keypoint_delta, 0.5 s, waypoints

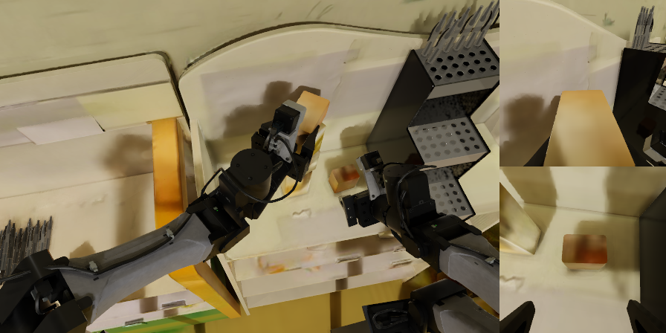R 216 701 306, -22 73 65, 95 0 32, 91. L 67 490 351, 54 5 84, 84 1 -54, 51. Camera 777, -5 88 48, 100 5 0

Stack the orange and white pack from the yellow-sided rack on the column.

R500507510496496504505496505 L501501502476492516518493487
